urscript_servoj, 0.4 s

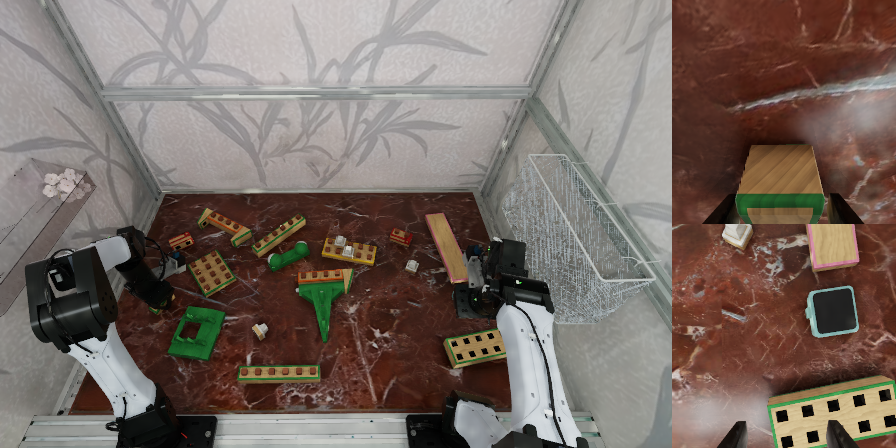R joints -14 59 52 -59 -5 -13, 229 -346 171, 42 0 -91, 0 -100 0, 44. L joints 21 112 70 -49 0 50, 316 426 18, -1 0 -100, -49 -87 1, 50. Camera -130 -57 876, 64 0 -77, 0 -100 -1
servoj([-0.2471, 1.0330, 0.9148, -1.0366, -0.0951, -0.2237]) # right
rq_move(135) # right
servoj([0.3678, 1.9512, 1.2276, -0.8602, -0.0027, 0.8793]) # left
rq_move(120) # left

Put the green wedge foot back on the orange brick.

rq_move(136) # right
servoj([0.3699, 1.9530, 1.2191, -0.8383, 0.0054, 0.8816]) # left
rq_move(131) # left
